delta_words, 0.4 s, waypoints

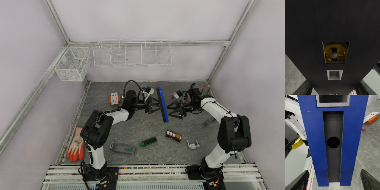R 160 678 425, -97 23 -6, 6 49 87, 89. L 99 647 445, 100 -1 -6, -6 -49 -87, 68. Camera 881, -1 78 63, 100 1 0

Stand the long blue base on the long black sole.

R left 27 down 6 near 1 tipaway 0 open 1 L down 2 tipnear 1 close 40
